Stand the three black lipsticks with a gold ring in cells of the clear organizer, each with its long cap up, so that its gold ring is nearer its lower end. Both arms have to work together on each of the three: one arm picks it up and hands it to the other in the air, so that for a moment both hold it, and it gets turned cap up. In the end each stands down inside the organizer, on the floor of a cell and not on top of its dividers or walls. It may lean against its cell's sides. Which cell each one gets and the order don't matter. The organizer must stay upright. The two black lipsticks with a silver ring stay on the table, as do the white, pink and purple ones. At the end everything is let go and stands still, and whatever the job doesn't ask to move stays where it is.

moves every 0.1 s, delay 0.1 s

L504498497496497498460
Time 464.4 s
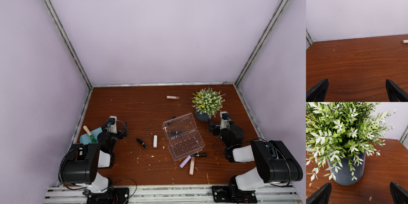C550 R584694374491523597599494510091 L439691369511517598599504488091

L509497493491494497460
L514494489486490494466
L513496487482485493486
L510507486476481492492
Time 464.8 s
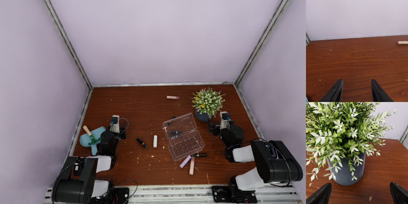C550 R584694374491523597599494510091 L445686367511520597599501489042

L506518483471479493500
L503523480469478493500
L502522477470477494500
L503518475472477494500
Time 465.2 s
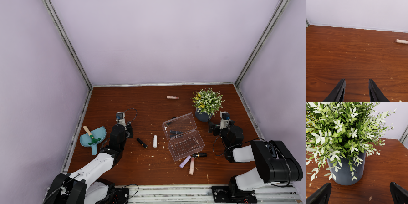C550 R584694374491523597599494510091 L454685364502540591600491502038

L503514474473477494500
L502514474473477495500
L502514474474478495500
L503514472474478496500
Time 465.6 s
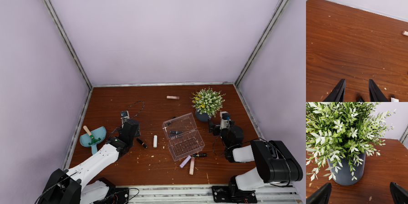C550 R584694374491523597599494510091 L460686359493562578597485520038

L504513472475478496500
L506511472475479496500
L506511471476479496500
L507511470476480495500
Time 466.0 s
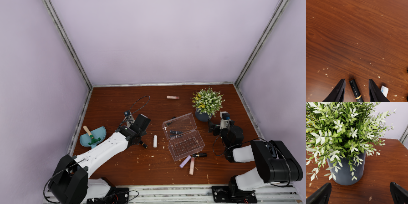C550 R584694374491523597599494510091 L466689354486579560591486539038

L509511469475481495500
L510512469475481494500
L511512469475482494500
L505510474481487497500
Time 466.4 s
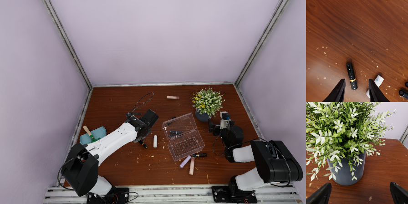C550 R584694374491523597599494510091 L473692349486591538581489558038

L504510476482488498500
L503510477483489498500
L505509480483489498500
L502507483487492499500
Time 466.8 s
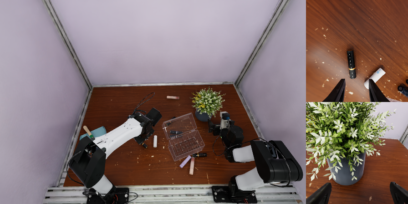C550 R584694374491523597599494510091 L476695345487596525575493566038

L499506485490494500500
L497506487492495501500
L496508489493496502500
L496510489493497503500
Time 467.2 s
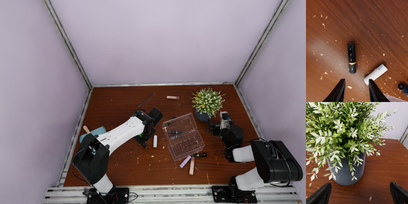C550 R584694374491523597599494510091 L478697343489598518571495570038

L496510490493497503500
L496509490494497502500
L495507491495498503500
L494505492496498503500
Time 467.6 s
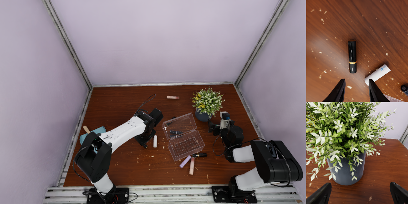C550 R584694374491523597599494510091 L478698343490598515570497571038

L493505492496498503500
L493505492496499503500
L493505491496499504500
L493504492496499504500
L494503493497499503500
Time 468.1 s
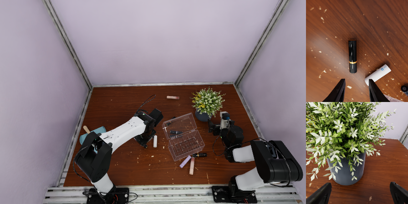C550 R584694374491523597599494510091 L478699342490599514569497572038

L495501495498500502500
L497500497
L498499499
hold
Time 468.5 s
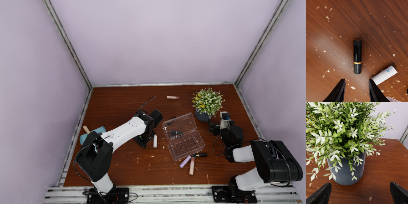C550 R584694374491523597599494510091 L477700341487599511569501573038

hold
hold
L499505501
L499511502
L499518504501499500500
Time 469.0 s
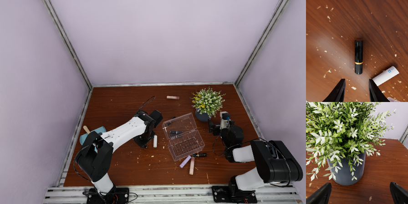C550 R584694374491523597599494510091 L476701340487599510569502572038

L501521508
L501525510
L500527511
L500523512503499498500
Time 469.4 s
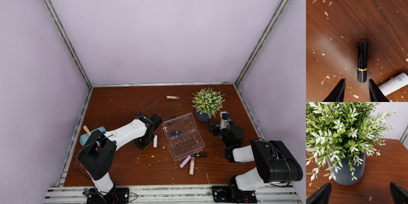C550 R584694374491523597599494510091 L475707339486599509569504573038

L501519512503500498500
L503512511503500498492
L502507509502501499492
L502503508502501499495
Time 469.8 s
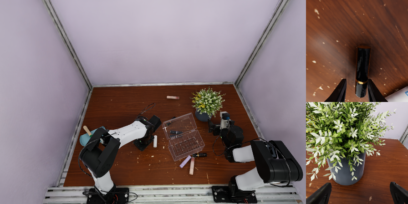C550 R584694374491523597599494510091 L475713340486599509568503573033

L501502507
L501502506
L500502506
L500502505501500500470
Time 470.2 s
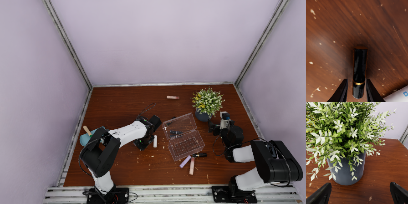C550 R584694374491523597599494510091 L475713341487599510568502573030

L500501504501500500470
L500501502500500500482
L500501502500500500482
L500500502500500500482
R493494493497497501500 L502488502501501500490
R485489487495494501500 L504475502502502500490
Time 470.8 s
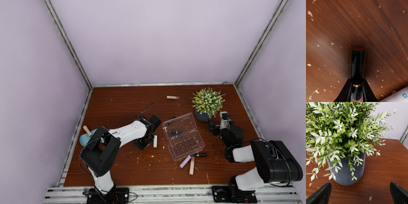C550 R584694374491524597599494510091 L475713342487599511569501573018

R480482477491489503460 L506469502505509501490
R476486469485484504460 L507467500508516502490
R476494465479481504472 L506467498510521503490
R475500463475480504492 L508467498512523503490
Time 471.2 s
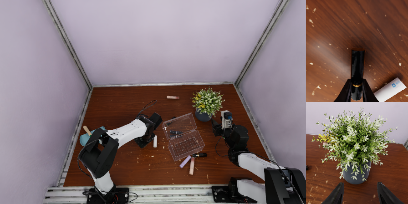C550 R579683367481524595598496520050 L477708343487598515574499567018

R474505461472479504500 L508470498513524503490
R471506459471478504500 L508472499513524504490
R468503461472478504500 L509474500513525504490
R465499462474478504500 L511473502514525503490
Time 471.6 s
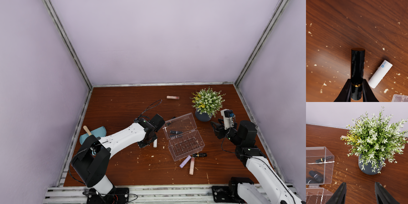C550 R573677359463539584592505538044 L480701343490595528588496548018

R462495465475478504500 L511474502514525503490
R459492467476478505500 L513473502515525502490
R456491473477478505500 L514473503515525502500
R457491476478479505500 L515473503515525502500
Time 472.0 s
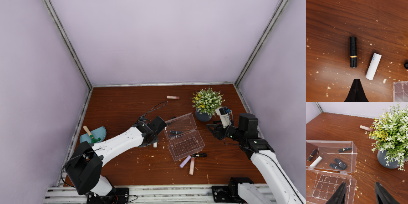C550 R562672351447553566583517553044 L483695343495592540597495525000

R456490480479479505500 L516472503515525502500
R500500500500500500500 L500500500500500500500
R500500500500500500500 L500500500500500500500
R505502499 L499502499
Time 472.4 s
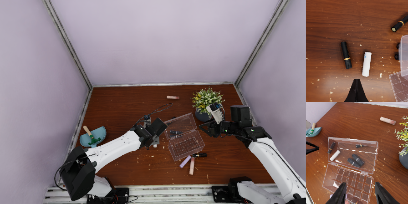C550 R554670348438560551575527560044 L485692343499589546600497508000

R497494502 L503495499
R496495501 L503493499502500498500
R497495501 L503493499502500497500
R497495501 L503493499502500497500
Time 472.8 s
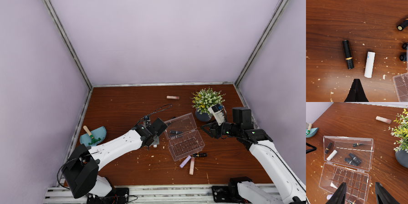C550 R555671349439559552576527559044 L484694343497589545600498509000

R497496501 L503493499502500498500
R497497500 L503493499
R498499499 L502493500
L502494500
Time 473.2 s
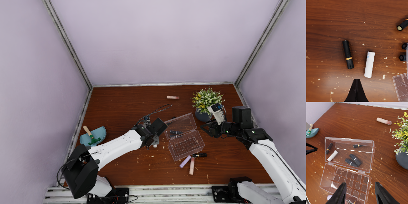C550 R554670349438559552575526560044 L484693343498589545600498509000

L502496500
L501498500
hold
hold
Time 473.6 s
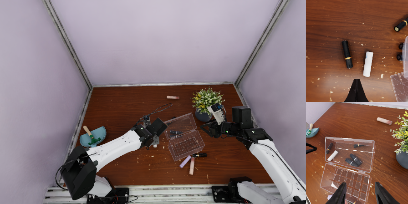C550 R554670349438559552575526560044 L485692343499589546600497509000

hold
L497495504496497499538
L494491506492494499538
L492499509486491498524
L488516508480489498500
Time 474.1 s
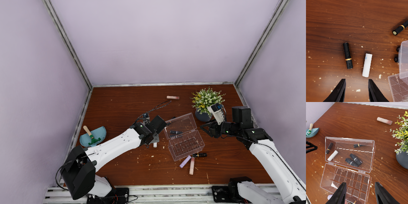C550 R554670349438559552575526560044 L485688345499589546599495513037

L489525500481492500500
L493528494481493500500
L498524493483494498500
L500522497485493497500
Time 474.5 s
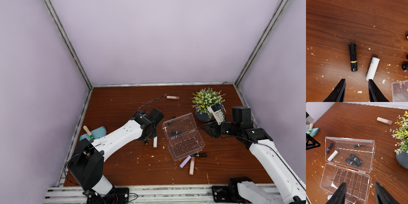C550 R554670349438559552575526560044 L481693347495595532597498523037

L498519497487494498500
L500517496490496498500
L501515496492497498500
L500516497493498498500
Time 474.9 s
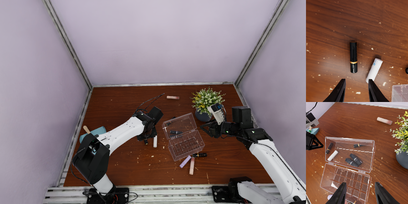C550 R554670349438559552575526560044 L481697348495597525596498528037

L500518498493498499500
L499519498493498499500
L499519497493498499500
L499516497494498499500
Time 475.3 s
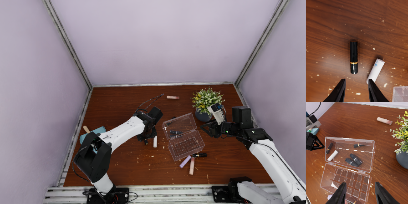C550 R554670349438559552575526560044 L481699348495597522595498530037

L499514496494499499500
L499513495494499500500
L499513495494499500500
L498513495494499500500
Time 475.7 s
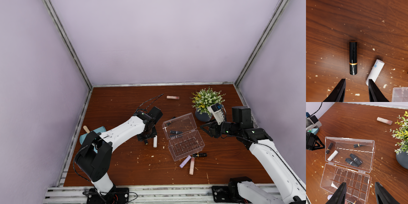C550 R554670349438559552575526560044 L481699348495598522595498531037

L498512495495499500500
L498510496496500500500
L499507496497500500500
L499504498
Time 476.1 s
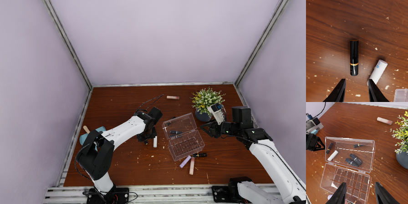C550 R554670349438559551575527560044 L481701347495598518595499531037

L500502499
hold
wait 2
L499505500
L498509501
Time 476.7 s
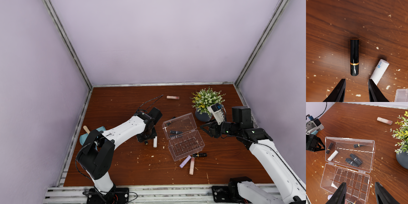C550 R554670349438559551575527560044 L481702347495598517595499531037

L497514502499500501500
L496515504
L497516505499501501500
L497517505
